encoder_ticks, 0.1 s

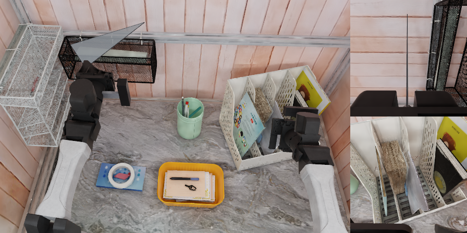R joints -1 72 72 -41 1 1, 342 -314 239, 76 -3 -65, -4 -100 0, 74. L joints -6 80 86 -6 -7 90, 455 321 464, 100 1 -1, -1 0 -100, 1. Camera -192 26 1134, 57 2 -82, 4 -100 0
2035,2873,2872,1586,2056,2054,74,1976,2962,3030,1976,1968,3073,1

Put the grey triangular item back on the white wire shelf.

2035,2873,2872,1586,2056,2054,74,1955,2977,3051,1940,1680,3051,0
